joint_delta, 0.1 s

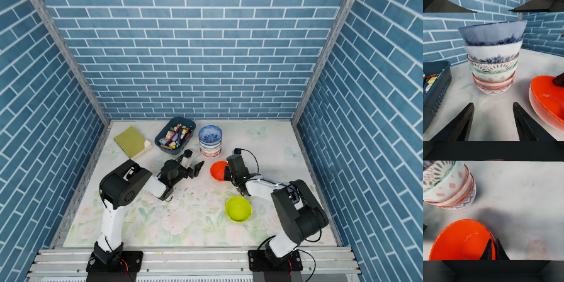R joints 26 92 42 4 12 24, 374 -164 58, 70 10 -70, 0 -99 -13, 9. L joints -32 124 48 65 7 1, 427 4 68, 75 -64 -18, -65 -76 0, 64. Camera -127 -58 883, 64 -1 -77, -1 -100 0

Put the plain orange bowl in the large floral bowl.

R501483515469502501491
